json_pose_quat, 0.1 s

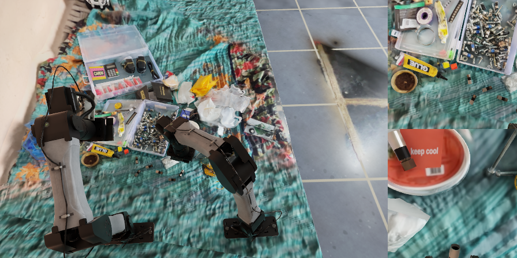R 267 12 59, -3 -3 -100, -31 -95 4, 30. L 273 273 317, 46 1 -89, -1 -100 -1, 92. Camera -116 -29 975, 50 -1 -87, -5 -100 -2
{"right": {"position": [0.267, 0.012, 0.059], "rotation": [0.018, 0.987, -0.156, -0.013], "gripper": 0.030}, "left": {"position": [0.273, 0.273, 0.317], "rotation": [0.005, -0.971, 0.004, -0.238], "gripper": 0.092}}

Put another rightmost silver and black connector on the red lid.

{"right": {"position": [0.212, 0.006, 0.068], "rotation": [0.007, 0.972, -0.234, -0.008], "gripper": 0.034}}
